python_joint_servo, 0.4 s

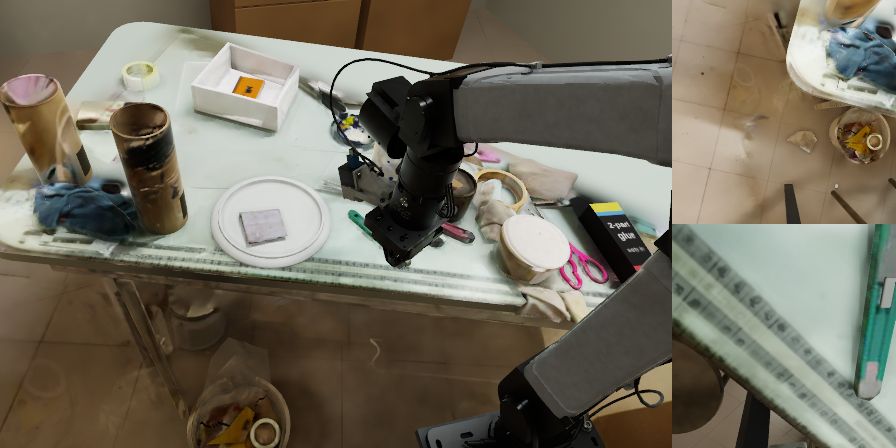R joints 17 88 55 -56 0 -13, 242 -226 63, 1 0 -100, 50 -87 1, 13. L joints 12 77 99 -85 7 11, 273 334 315, 47 -2 -88, -2 -100 1, 92. Camera -87 -5 555, 61 -24 -76, -23 -97 11
right.servo_j([0.298, 1.537, 0.966, -0.985, 0.003, -0.223])
right.gripper.move(0.013)
left.servo_j([0.203, 1.335, 1.721, -1.478, 0.118, 0.188])
left.gripper.move(0.092)

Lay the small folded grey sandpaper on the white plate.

right.servo_j([0.362, 1.733, 1.156, -0.987, 0.003, -0.164])
right.gripper.move(0.009)
